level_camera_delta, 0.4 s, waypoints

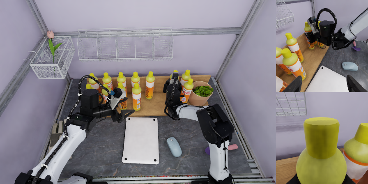R 217 709 675, 24 7 97, 97 -1 -24, 45. L -46 607 420, 85 29 43, 46 -1 -89, 76. Camera 898, 0 77 64, 100 0 0

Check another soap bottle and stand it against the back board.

R497499502500499498455 L500500500500500500499
